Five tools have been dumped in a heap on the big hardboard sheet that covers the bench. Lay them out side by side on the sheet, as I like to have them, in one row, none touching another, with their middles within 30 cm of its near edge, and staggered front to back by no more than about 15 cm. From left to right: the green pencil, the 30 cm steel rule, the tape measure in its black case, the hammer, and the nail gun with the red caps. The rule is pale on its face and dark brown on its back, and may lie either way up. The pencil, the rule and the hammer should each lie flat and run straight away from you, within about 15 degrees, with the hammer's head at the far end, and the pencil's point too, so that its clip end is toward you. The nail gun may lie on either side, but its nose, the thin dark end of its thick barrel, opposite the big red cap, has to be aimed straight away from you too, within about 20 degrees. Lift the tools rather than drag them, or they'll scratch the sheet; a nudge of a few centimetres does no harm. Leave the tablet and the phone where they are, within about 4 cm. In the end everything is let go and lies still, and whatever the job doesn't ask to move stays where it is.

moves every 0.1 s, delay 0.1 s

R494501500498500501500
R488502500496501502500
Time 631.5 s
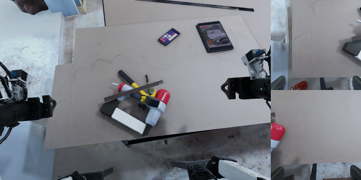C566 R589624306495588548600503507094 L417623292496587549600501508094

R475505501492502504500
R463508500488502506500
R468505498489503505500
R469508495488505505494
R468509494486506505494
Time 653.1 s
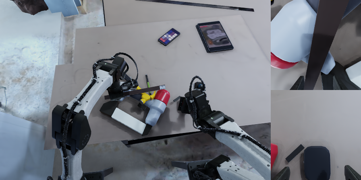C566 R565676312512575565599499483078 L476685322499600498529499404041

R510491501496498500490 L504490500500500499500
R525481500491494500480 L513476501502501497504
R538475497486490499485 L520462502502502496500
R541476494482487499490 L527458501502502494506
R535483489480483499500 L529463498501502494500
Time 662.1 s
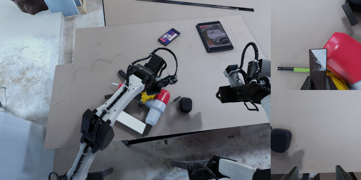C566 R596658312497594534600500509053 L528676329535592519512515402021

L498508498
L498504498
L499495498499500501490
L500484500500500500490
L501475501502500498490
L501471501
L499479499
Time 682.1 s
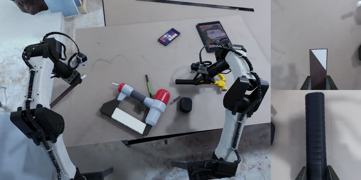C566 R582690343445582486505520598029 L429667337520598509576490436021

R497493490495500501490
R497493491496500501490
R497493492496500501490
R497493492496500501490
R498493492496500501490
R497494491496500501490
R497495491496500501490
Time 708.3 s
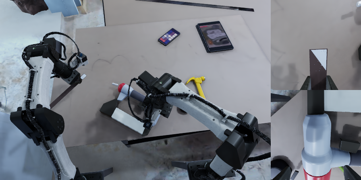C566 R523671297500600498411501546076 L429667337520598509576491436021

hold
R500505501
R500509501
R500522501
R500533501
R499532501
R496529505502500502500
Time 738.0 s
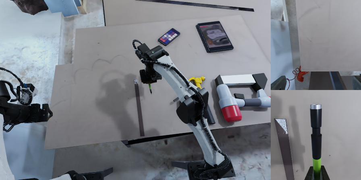C566 R516684342498600505599502515010 L399654290498598519600500508092

R500506499
R500506499
R500506499
R499505500
R499504501
R499503501
R499503501
R499503501
R499503501
R499503501
R499503501
R499503501
R499503501
R499502501
R500502501
R500502501
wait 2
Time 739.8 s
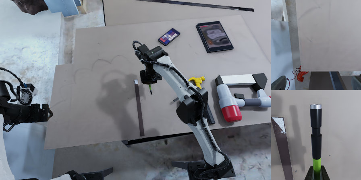C566 R516686342498600504599501515010 L399654290498598519600500508092

hold
hold
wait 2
R498498499501497500491
R496497497501495500491
R493495493501487500491
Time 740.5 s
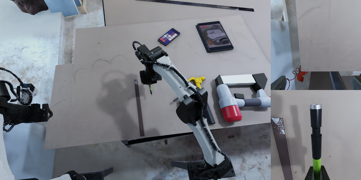C566 R516686342498600504599501516010 L399654290498598519600500508092

R490493488501481500491
R486489484501475500491
R482483482502471501491
R480476483504469503491
R481474483504469503491
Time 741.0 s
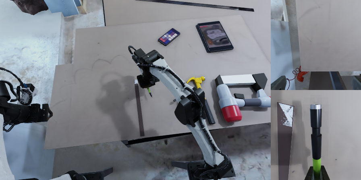C566 R512690337500600500591500540010 L399654290498598519600500508092

R482471484505469503491
R481469485506469504491
R482471484505469504491
R482472483505468504491
R482474484505468504491
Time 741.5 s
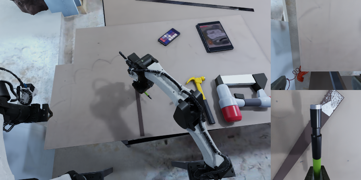C566 R506688330498600500569501572010 L399654290498598519600500508092

R482474483505469504491
R482474483505469504491
R482474483505469504491
R482474483505468504491
R482475483504468505491
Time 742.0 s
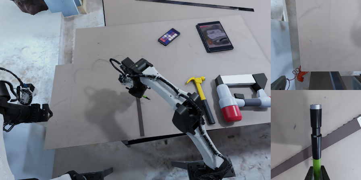C566 R500688324497600500539501592010 L399654290498598519600500508092

R482475482504468505491
R482475482504469505491
R482475481505469504491
R481475481505469505491
R482475481504468505491
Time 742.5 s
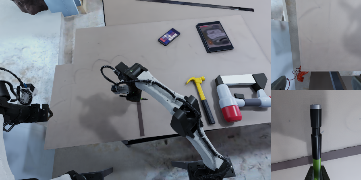C566 R494687317496600500505500600010 L399654290498598519600500508092

R482475482504468505491
R483475482504469505491
R482475482505469505491
R481475482505469505491
R481475481505468505491
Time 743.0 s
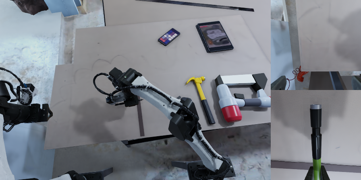C566 R489687311495600500469499595010 L399654290498598519600500508092

R482476481505468505491
R482476482505469506491
R482476482504469506491
R483477481504469505491
R482477481504468505491
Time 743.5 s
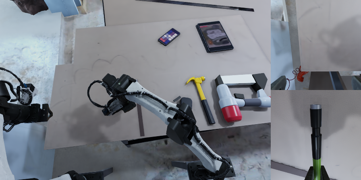C566 R484687305494600500438497578010 L399654290498598519600500508092

R481477481504468505491
R480478481504468506491
R481480481504469505491
R482484481504469505491
R481485481504469505491
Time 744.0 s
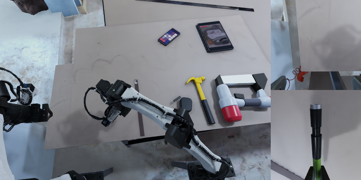C566 R479686299492600500414493551010 L399654290498598519600500508092

R480488482504469505491
R481490481503469504491
R480495481503468504491
R481500482503470504491
R486505485502477502491
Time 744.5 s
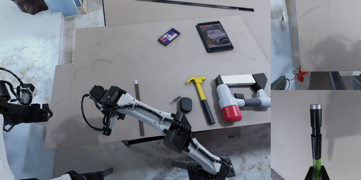C566 R473685295489599501403489522010 L399654290498598519600500508092

R489509488501483501491
R494513490500488500491
R496515491499490499491
R497515491499492499491
R495512491499493500491
